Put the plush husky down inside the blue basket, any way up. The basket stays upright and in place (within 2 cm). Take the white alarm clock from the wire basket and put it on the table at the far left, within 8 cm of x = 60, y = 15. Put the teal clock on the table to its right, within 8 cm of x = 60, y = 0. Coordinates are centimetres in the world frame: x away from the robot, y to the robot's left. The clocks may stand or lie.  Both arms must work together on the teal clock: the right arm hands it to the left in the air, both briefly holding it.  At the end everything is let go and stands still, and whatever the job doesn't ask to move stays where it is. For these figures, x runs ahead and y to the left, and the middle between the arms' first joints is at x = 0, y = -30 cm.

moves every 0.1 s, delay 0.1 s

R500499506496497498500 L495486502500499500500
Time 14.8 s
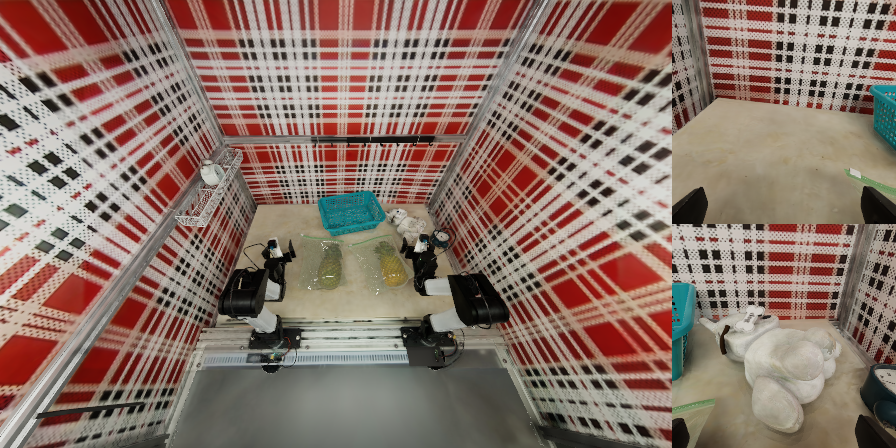C550 R597689379516511598599497485095 L435689375487505599599494513095

R501497511492494497500 L490472505499498500500
R501493517490492496500 L485459507500497501500
R499487520490490495500 L484456509499497501492
R496491519488489494500 L485469509494498501492
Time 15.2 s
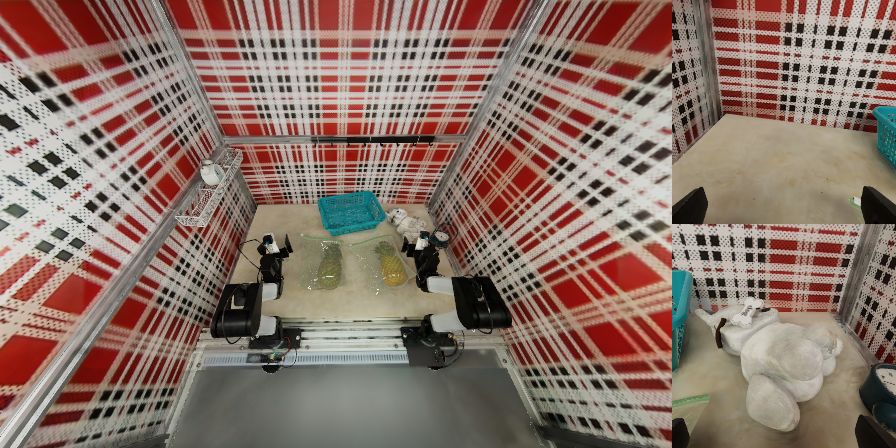C550 R599688382513518598599494488095 L432677376484499599598493516093

R496497517486488494500 L487477509490499500495
R496498516486488494500 L487476508490499500495
R497497516486488494500 L487471508492499501500
R496496516486488494500 L487469507493499501500
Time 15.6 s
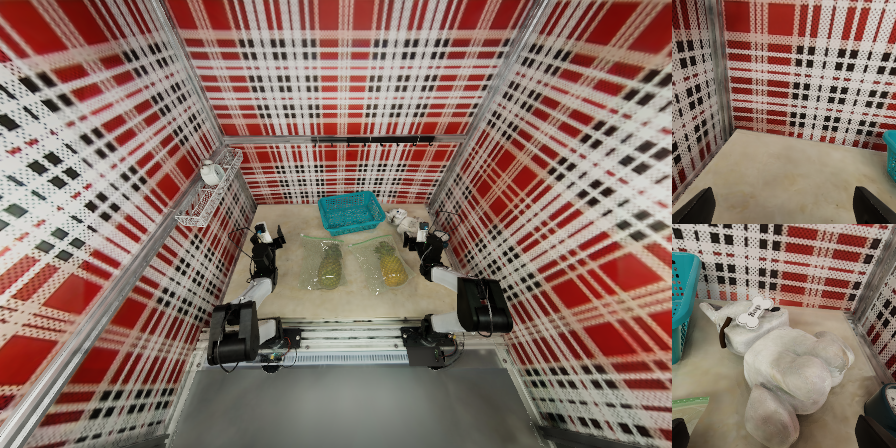C550 R599686388505529596599488498095 L427665379480502598598494520085

R497498516486488493500 L486468507493499501500
R497503516485488494500 L486466506494499501500
R498506515484488494500 L486463505495499501500
R497506514484488494500 L487462504495499502492
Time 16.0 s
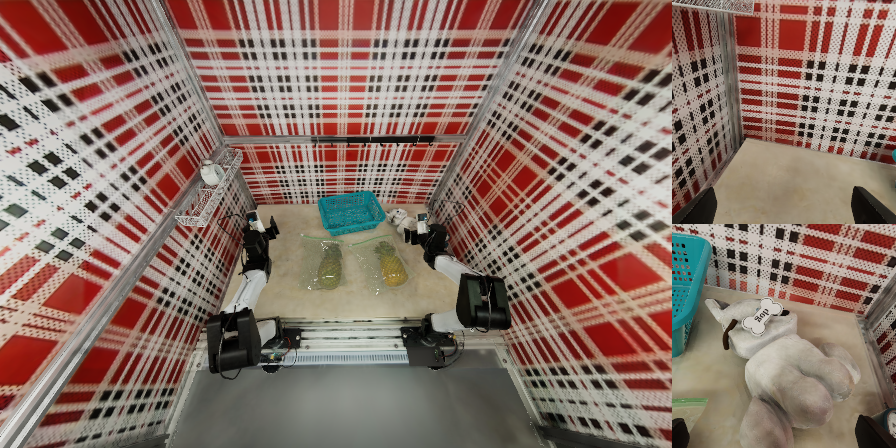C550 R599684394498540592598483509095 L421653382477505597597494523084

R497504514485487494500 L487460504496499502492
R497503514485488494500 L487460504496499502495
R498505514485488494500 L487462505495499502495
R498505513485488494500 L486465507494499501495
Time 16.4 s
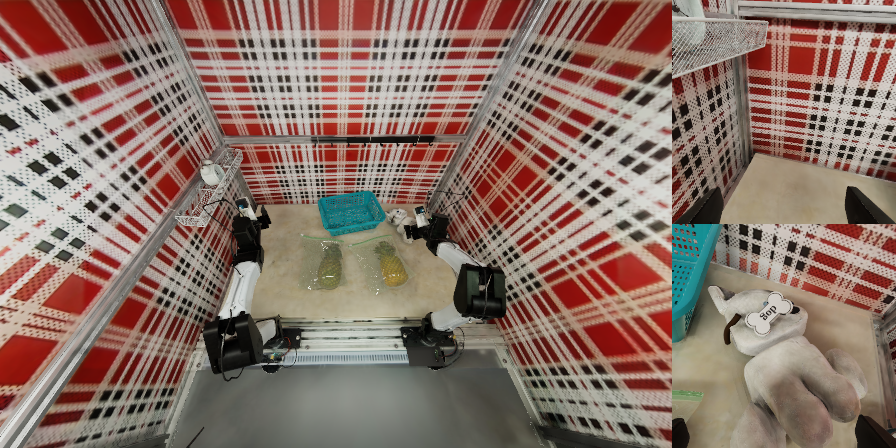C550 R600684400492552585596480522095 L417638384474505597597495526075

R499506512485488495500 L486468507494498501500
R499507511485488495500 L486468506494498501495
R499507511485488495500 L486467506495498501500
R498507510484488495500 L485465505495498501500
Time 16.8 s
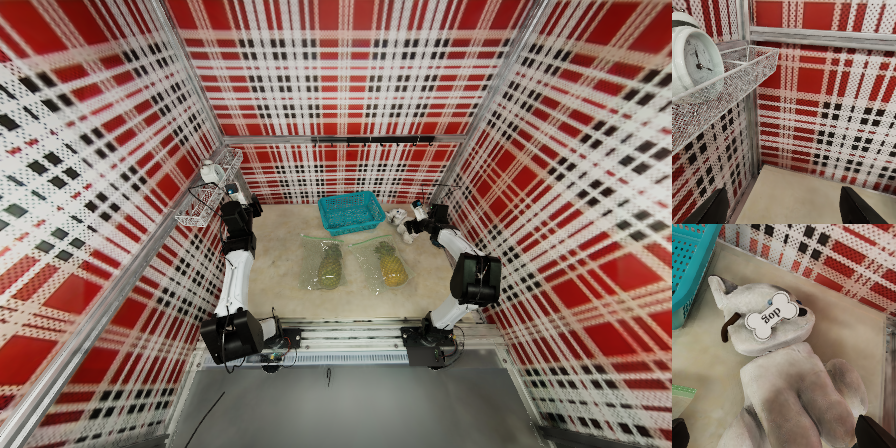C550 R600684406487563576592478533095 L412625387471506596596496529069

R498508510484488495500 L483465505495498501500
R499509509484488495500 L481467505495498501500
R499510507484488496500 L481469505494498501500
R499511506483488496500 L475476506494497501492
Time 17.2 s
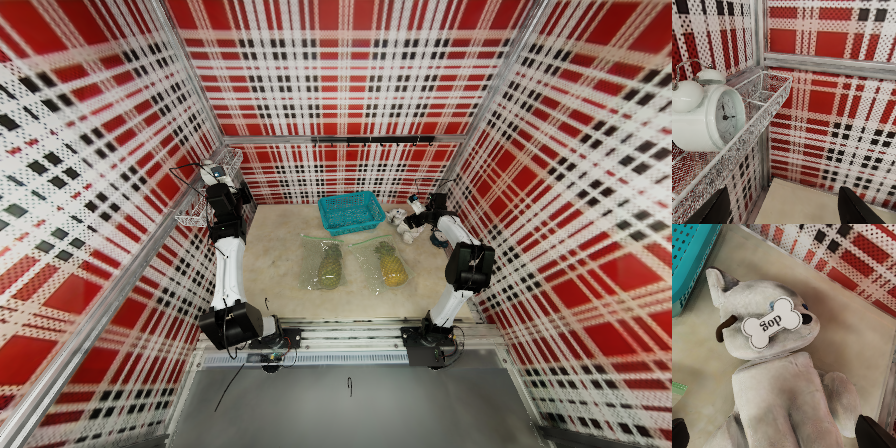C550 R600684412484573567587478545095 L406611389468507594594497533068

R499511506483488496500 L470482506494496501492
R499510505484489496500 L467488506494496500500
R498511498487491498500 L477494504495497500500
R497511495487492498500 L481497503496498500500
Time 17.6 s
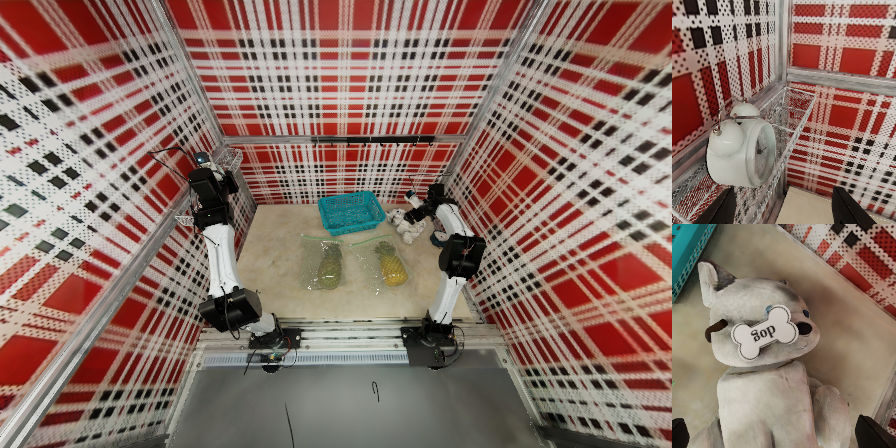C550 R601685418483581556581479555095 L395603392462509592592498539060

R497510495488493498500 L484497502497499500500
R498507500490493498500 L482494502498498501500
R498508498491494499500 L484494502
R498509496491495499500 L488495501498499501500
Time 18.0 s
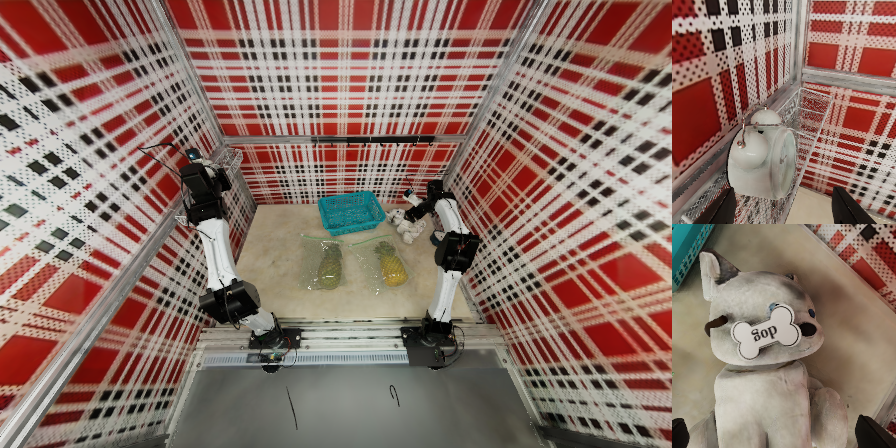C550 R601686419482585549577482561095 L389603393459511590591498542060

R498509495492496499500 L490495501
R498508496493496499500 L491495500
R498508496493497499500 L491496500499500501500
R499507498493497499500 L491496501
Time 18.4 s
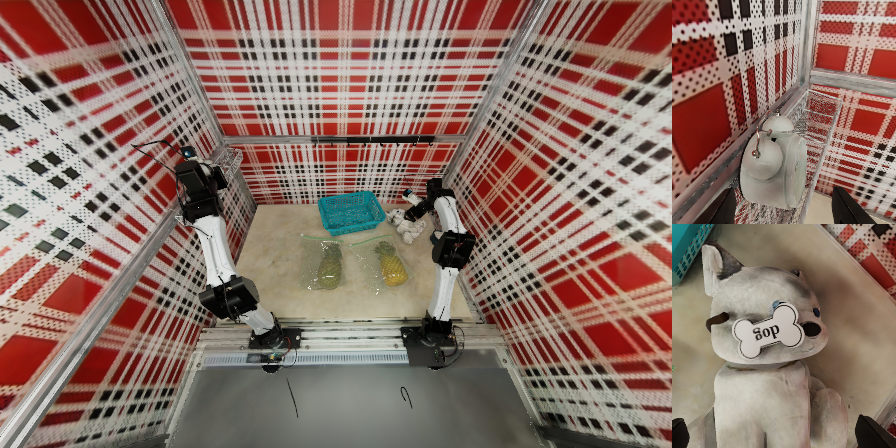C550 R602686420481587545575484564095 L386602393457512590590499543060

R499507497493497499500 L492495502499499501500
R499508495494497499500 L494496501
R498509492494498500500 L497497500
R498508493495498500500 L498498498
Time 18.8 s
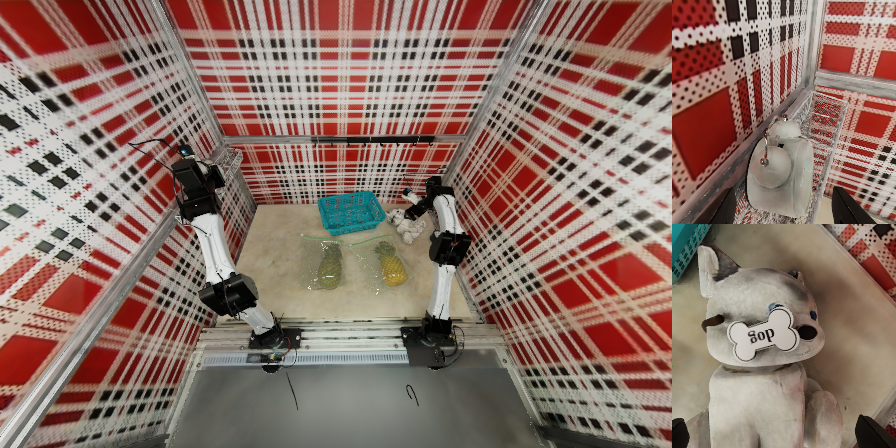C550 R602686421481589542574484565095 L384601394457513589590499544060

R499507495496499500500 L498497498
R499506497497499500500 L498497498
R499506497 L498497498
R499504499 L498496499
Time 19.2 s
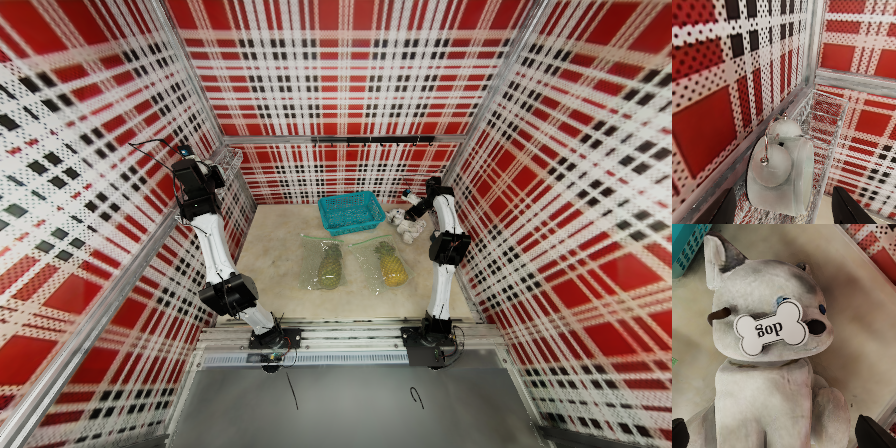C550 R602687420481590540574486566095 L384602394457513589590499544060

L498497499
hold
hold
L500502501
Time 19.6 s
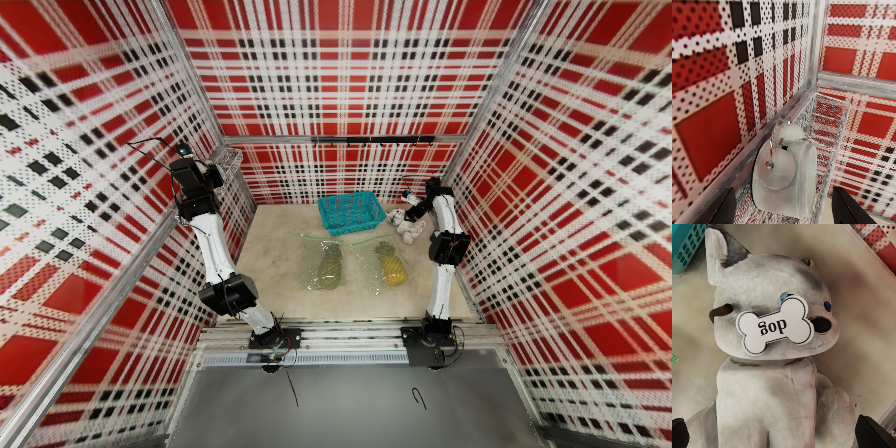C550 R602688419481590538573487567095 L383600393456512589590500544060

L500502501
L500501501
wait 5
R497513504498501500500 L496501505
R494527508496502501500 L491503509
R493533510495502501500 L490503511
R493537509494503501500 L489504514
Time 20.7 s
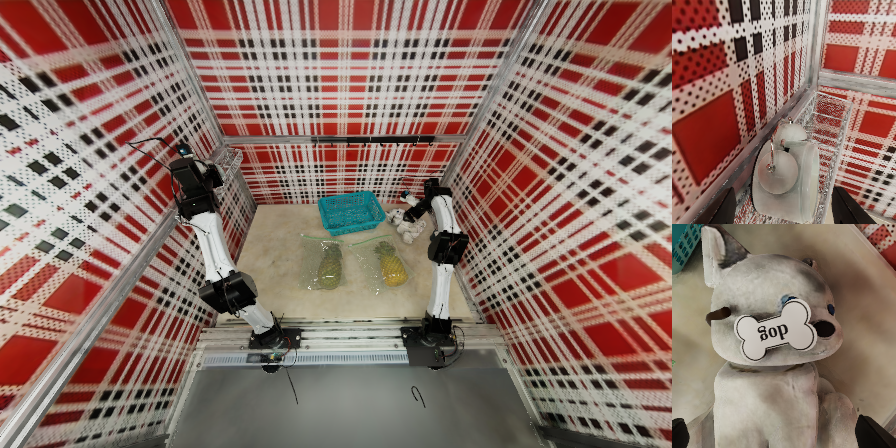C550 R601692420481591537573488567095 L381602395456513589590500544060

R495533508495503501500 L491502516
R497527507497503501500 L492500517
R498524507498503501500 L492499516
R498523506498503500500 L493497514503500501500
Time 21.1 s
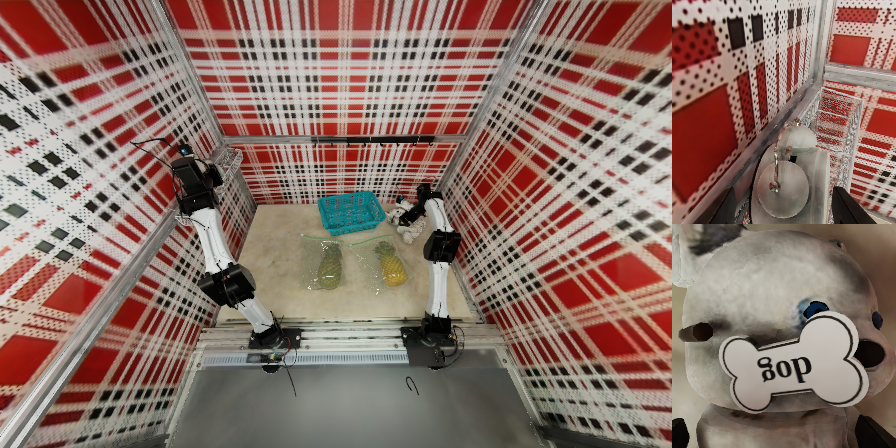C550 R599703422480593531573493567095 L378606400456516589590500544060

R498526505497502500500 L495495512503500502500
R497529503496502501500 L496494510503500502500
R497530502496502501500 L496494510503500502500
R500521502497502501500 L498494507503500502500
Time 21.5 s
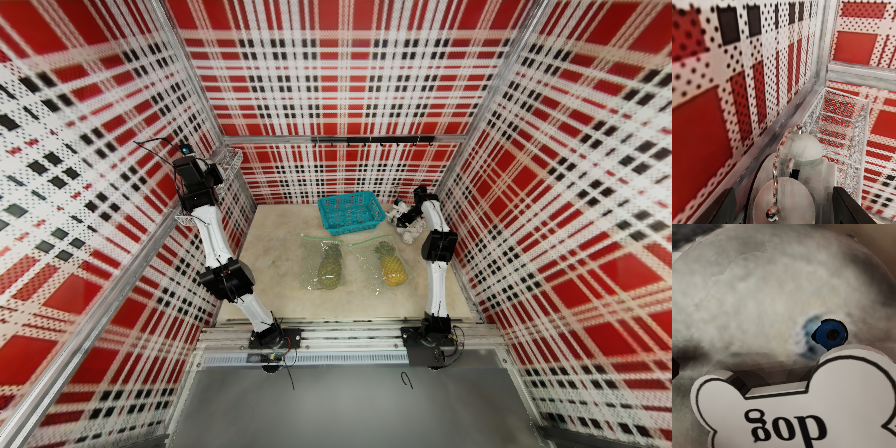C550 R597709424481593530574494567095 L376607404457516589590500544060

R501519500497502501500 L499495505503500501500
R501518500497502500500 L500495502
R501517499497502500500 L500495502
R501517498497502500500 L500495502
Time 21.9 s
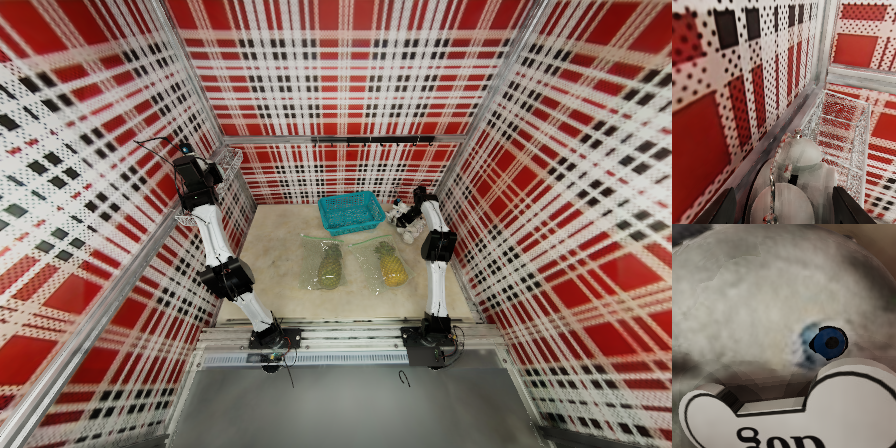C550 R597709425481593530574493567095 L375607405457515589590500544060

R501517498497502501500 L500495502
R500516498497501500500 L500495502
R500513497497501500500 L500497501
R500513496496500500460 L500497501501500500460
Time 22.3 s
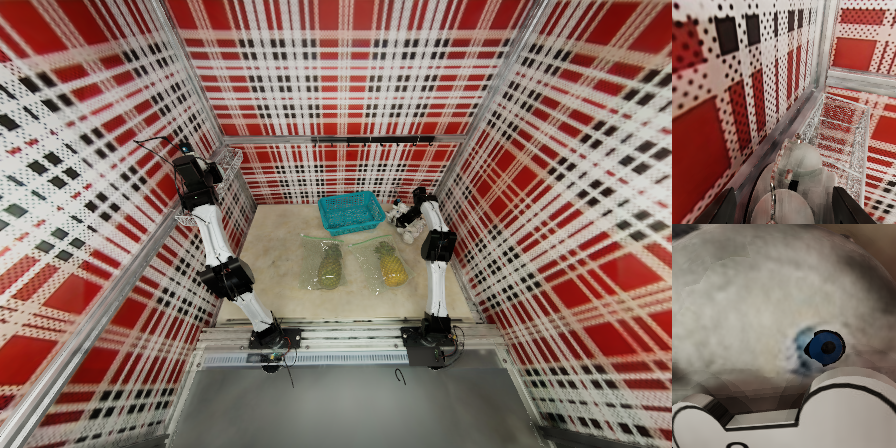C550 R597710425481593531575493566095 L375606405457514589590500544060

R500512496497500500460 L501498500501500500460
R500511496497500500460 L500502500499499500460
R500511496497500501460 L499504500499499500469
R501510495497500501460 L499504500499499500469
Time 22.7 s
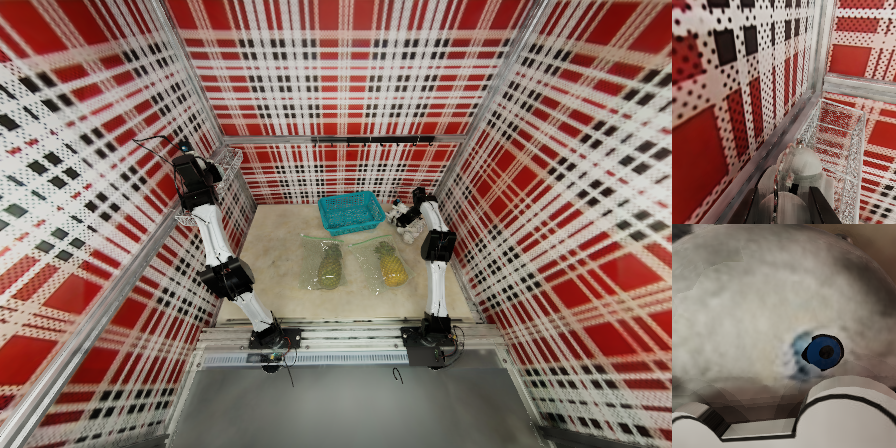C550 R597711425481593531575493566084 L376605406458512590590499543032

R501510495497500501460 L499503499499499500469
R503488491500500500490 L500490497503499502490
R505465488504500500490 L502476494507499504490
R507444484507500500490 L503463491510500505490
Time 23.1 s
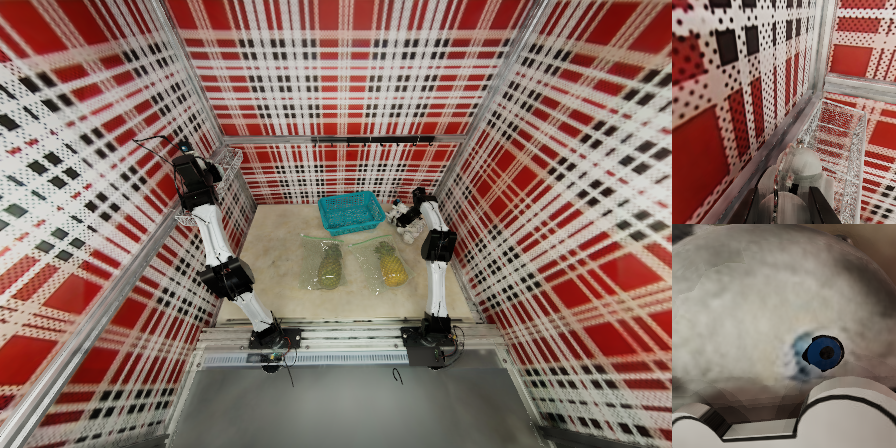C550 R597710425481593532575492566083 L375605406457512589590499544032

R508423483510499500490 L506450489514500507490
R508426488511499500460 L507450489514501507490
R507430496512499500460 L507455490513501506490
R506417495515499500460 L507450489515501507490
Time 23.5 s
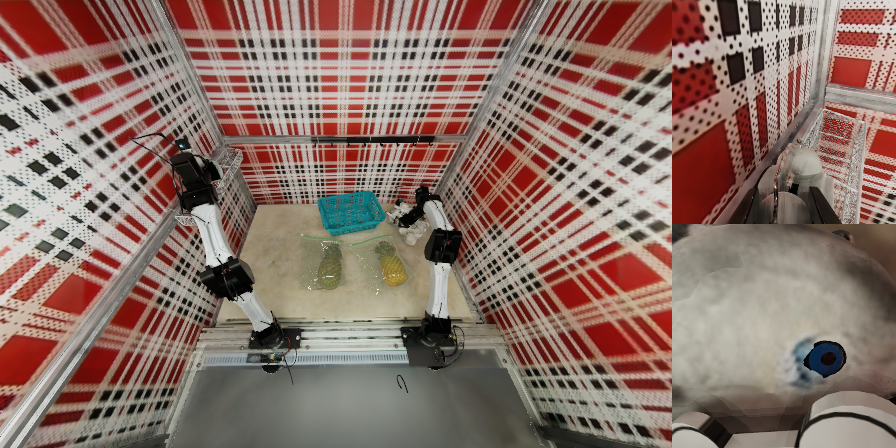C550 R599705421482593531575493565080 L375601405456508589590500544032

R503427495514499500460 L507454489513501507490
R505407493518498500490 L509441487517501508490
R504411495518498500490 L508447488515501507490
R503423496516498500490 L507456490513501506490
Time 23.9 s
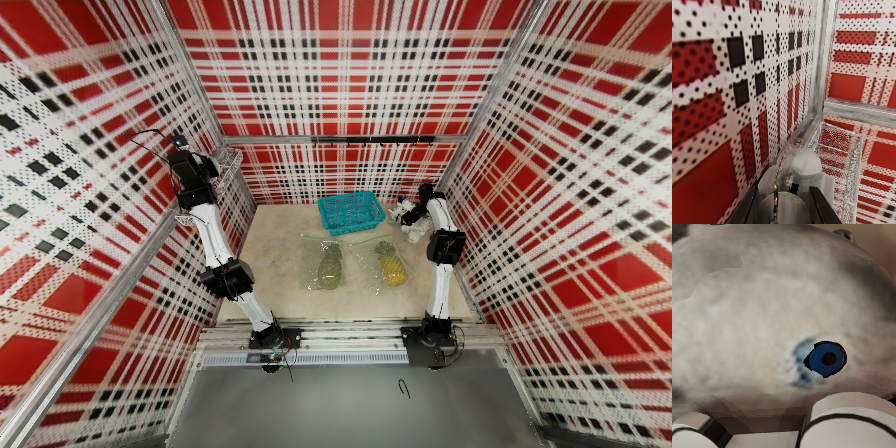C550 R600698419482592534576491565080 L376595404456502590590500544032

R501437498514498500490 L506467492510501505490
R499446498512498501490 L505474493508501504490
R499448499511498501490 L505475494508501504490
R499448499511498501490 L505475493508501504490
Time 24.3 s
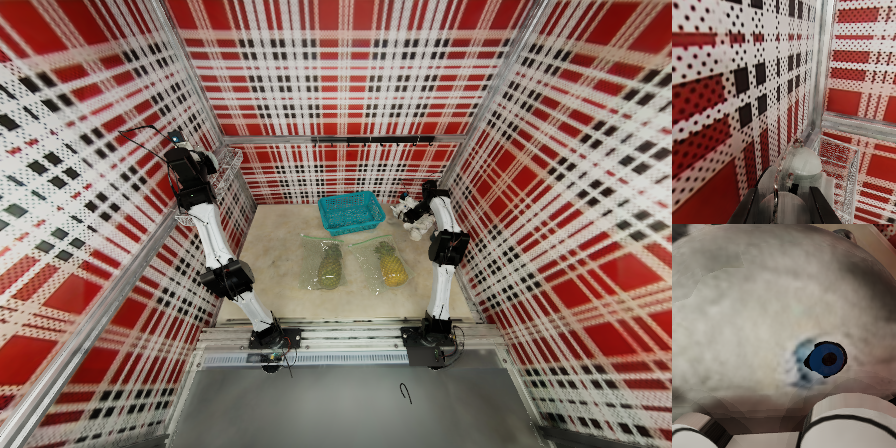C550 R601693419483591537575488565080 L376591403456498590590500544032

R499450500511498501490 L505477494508501503490
R500461498509499500490 L505481494506501503490
R500474498506500500490 L504485494504501502490
R500488499503500500490 L504489494503501501490
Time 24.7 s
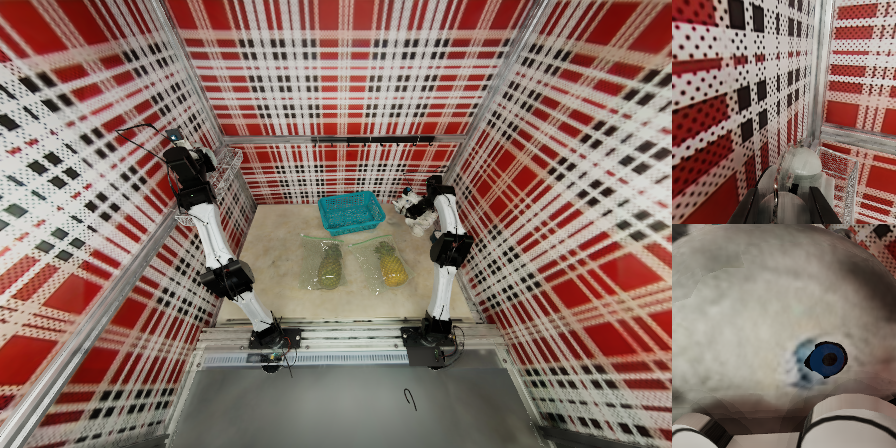C550 R601681419482588544575483564080 L376588403456492589590500544032

L503492495
R500509502 L502496496
R501509502 L502498497
R501508502 L502498497
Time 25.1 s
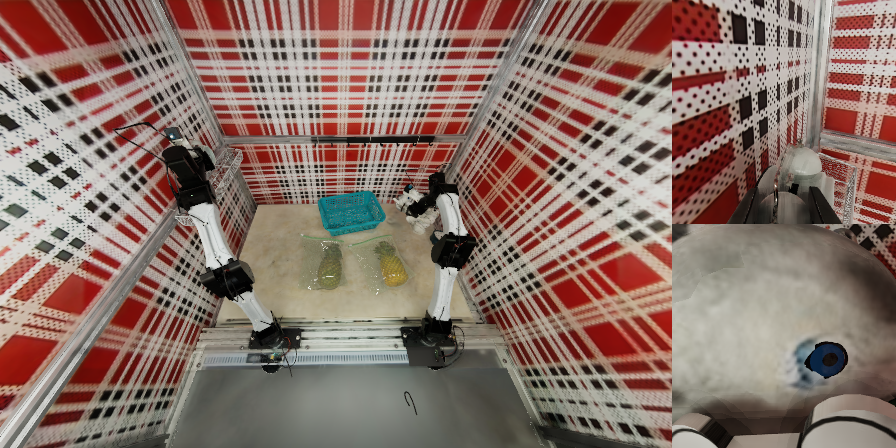C550 R600678418481587546574482564080 L377586403456490589590499544032

R501508502 L502498497
R501508502 L502498497
R501508502 L501499497
R501508502
R501507501 L499504501
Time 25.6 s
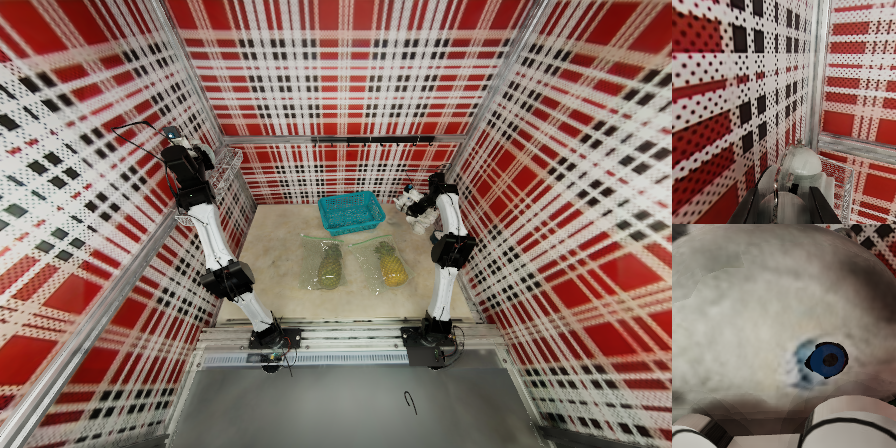C550 R600678418481587546575482564080 L378584402457489589590499544032

R501504501 L498506502
L498506502
L498506502
L498506502
R490493504503497497490 L513506503
R479485507507494495490 L529505502
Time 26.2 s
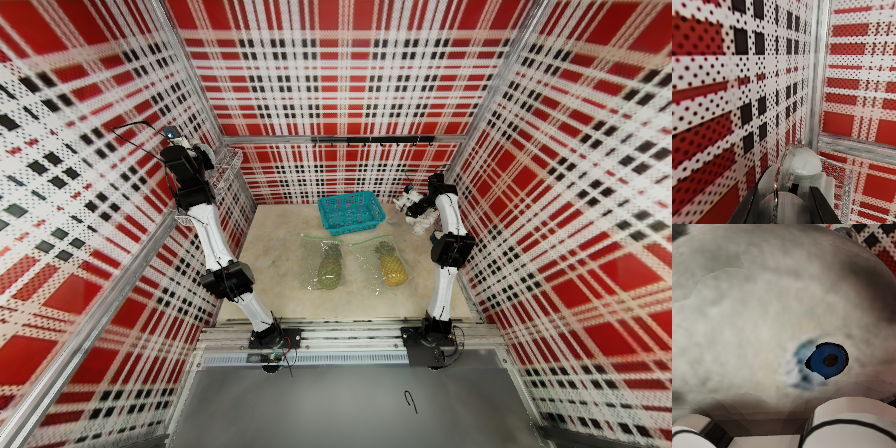C550 R600679419481587545575483564080 L378584401457489589590499544032

R471477510510492493490 L541501501
R474478508509493494490 L536492499
R473473507510492493490 L535488496503498502490
R475469507512493492490 L532491495502496502490
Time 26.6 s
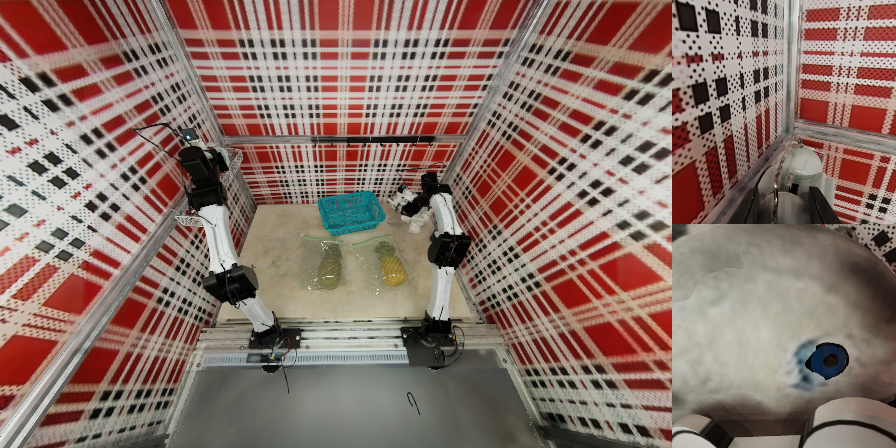C550 R593679421481586547569478569079 L390587403460493591592499540032

R472463509515492491490 L536497497501496502490
R479464508514494493490 L529498500501497502490
R475464507515492492490 L523509502500498501490
R473463506516492492490 L517520503499498500490
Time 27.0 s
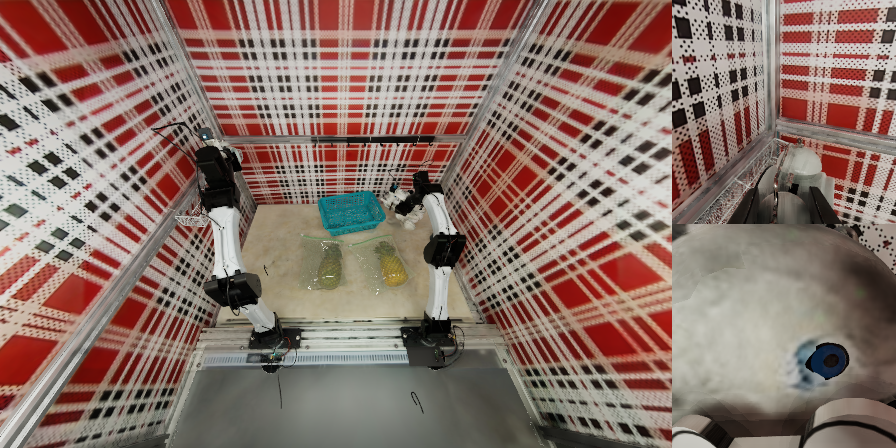C550 R585677424482584551562470572079 L402587403460493592592499540032

R472463507517491491490 L517527504498499499490
R467463508519491491490 L514531506499501499490
R467464510520490491490 L510530507500502499490
R468465510520491491490 L503531505501503498490
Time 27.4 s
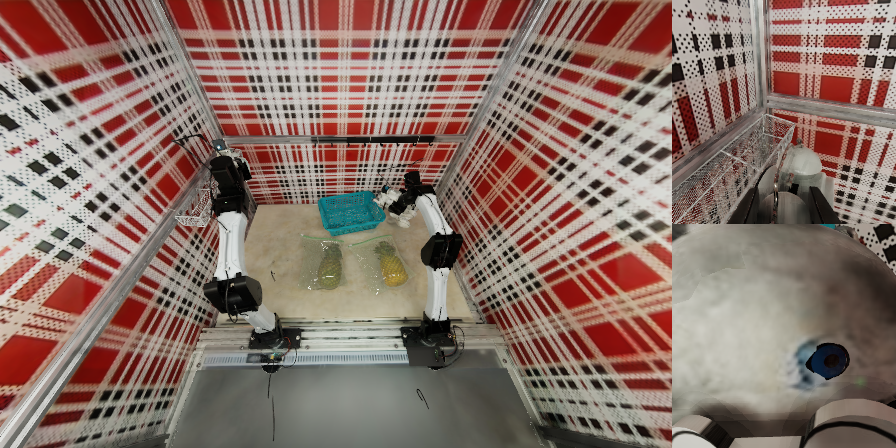C550 R576677426483581556553460575079 L406600404461500592592500539032

R479463510518494493490 L503515504503502499490
R480463510518494493490 L503515504503503498490
R478462509519493493490 L502516504503504498490
R473463509520492492490 L501526505502505497490
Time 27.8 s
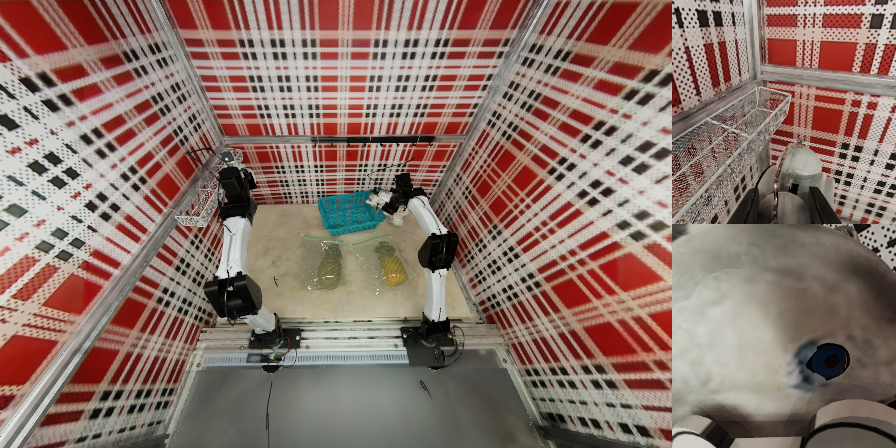C550 R568676429483577562544450575079 L406611405463505593593499537032

R476463506517493494490 L501519505502504498490
R474461508518493494490 L501521507501504498490
R472461509518492495490 L502521507502504498490
R469464510519491493490 L501529509501505498490
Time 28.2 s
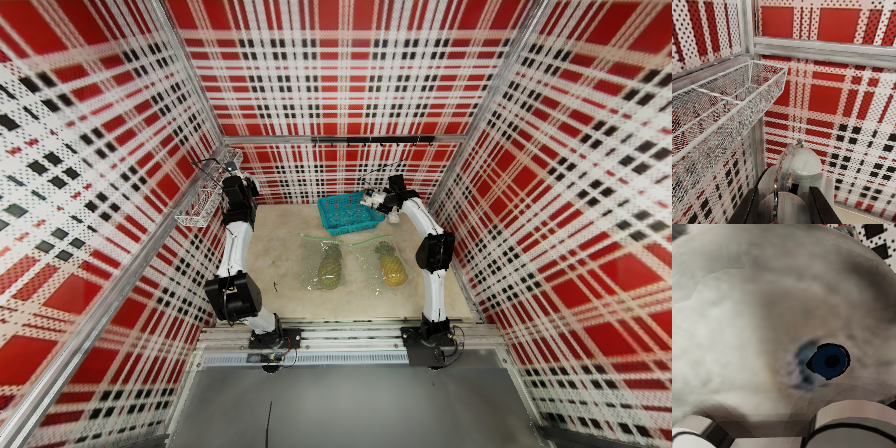C550 R560675431482572567534440573079 L406622406466509594594497534032

R476468507516494495490 L501522507501504498490
R476471508516494494490 L501521508502504498490
R475474509516494494490 L501522511503504499490
R471473511518492493490 L500533514502504498490
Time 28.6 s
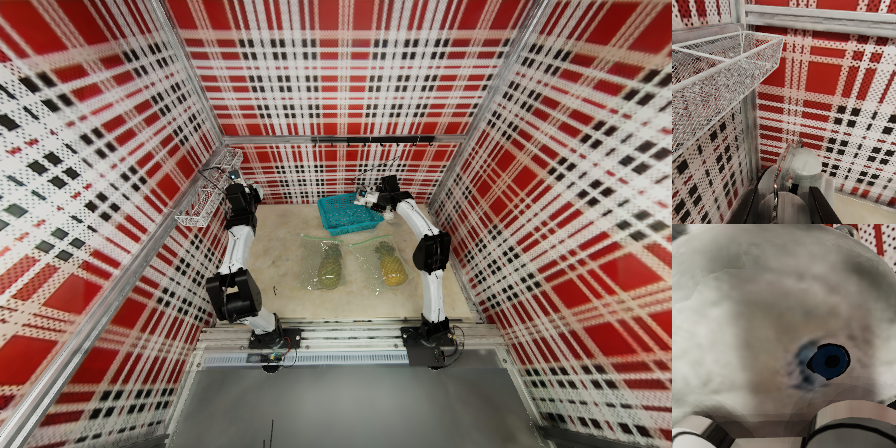C550 R552672433479566572525432569079 L406632407470512594595495531032

R476477509515494494490 L499527512501503499490
R474481510514493494490 L498531516500502499490
R473485512514493493490 L498535518500502499490
R469487514515493492490 L497543520500503498490
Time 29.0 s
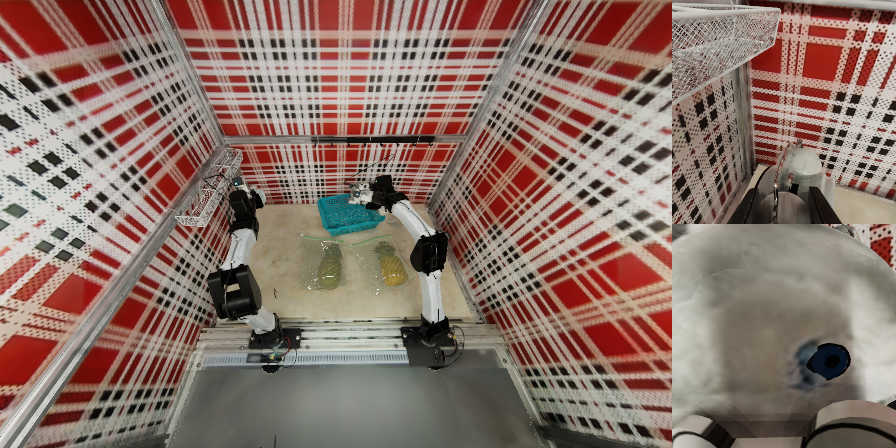C550 R544669434476559577515424563079 L406640409472513595596493529032

R475486512514494494490 L497537516
R472480512515494495490 L497537517
R472474514517493495490 L497535518
R468474516519493494490 L497538520502501500490
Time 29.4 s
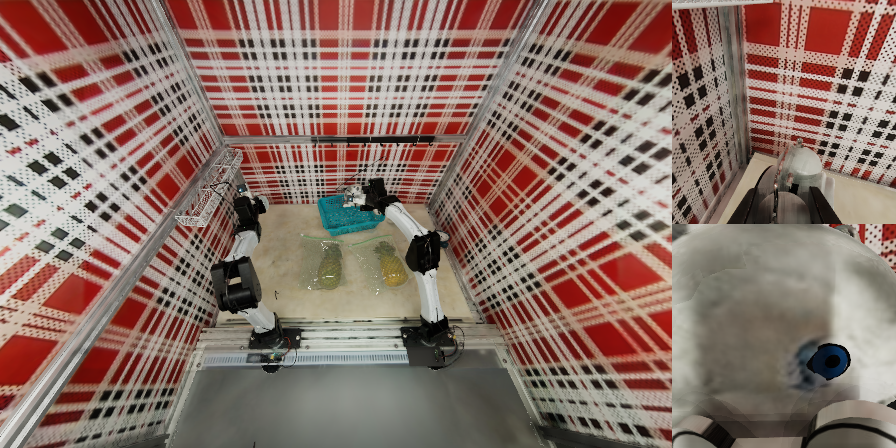C550 R536672436473556578505420560079 L405652413474516595596492527032

R473476512516494495490 L498533517
R475489511512496495490 L497535517
R478497512510497495490 L497534518
R478504514509498495490 L496540521503501501490
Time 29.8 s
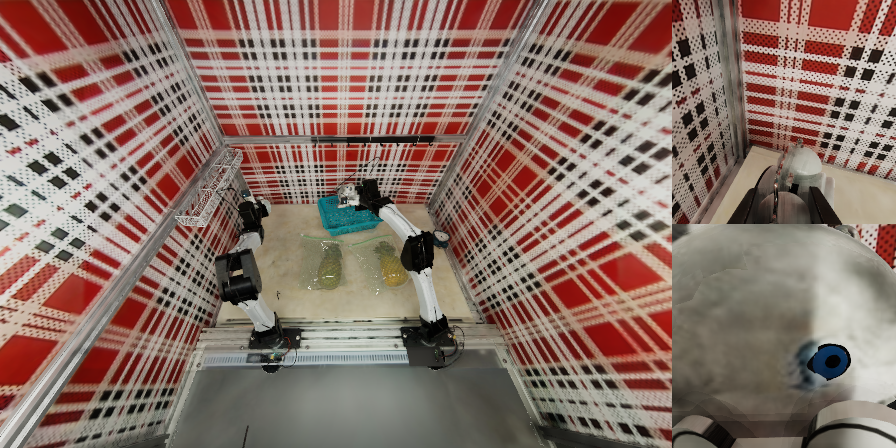C550 R528673439470552580496416553079 L404663417475517595596492527032

R482501510508498496490 L497535516
R487506508505500497490 L497538516
R491507507503502498490 L497535517
R493512508502504499490 L496539520503500501490
